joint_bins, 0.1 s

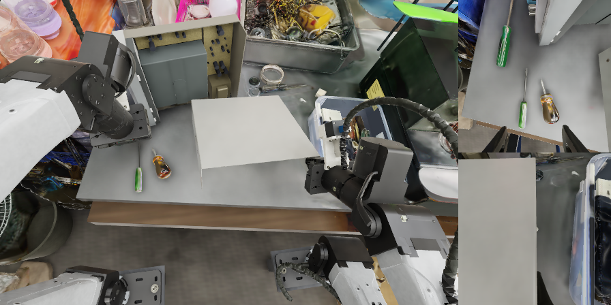R joints -10 32 23 -36 -12 -5, 219 -231 111, 71 9 -70, 4 -100 -8, 1. L joints -14 84 68 -57 -7 -22, 307 170 145, 31 4 -95, 15 -99 0, 57. Camera 32 13 585, 43 -11 -89, -12 -99 6

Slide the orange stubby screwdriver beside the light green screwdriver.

127 129 128 129 127 127 0 128 129 126 129 128 127 160
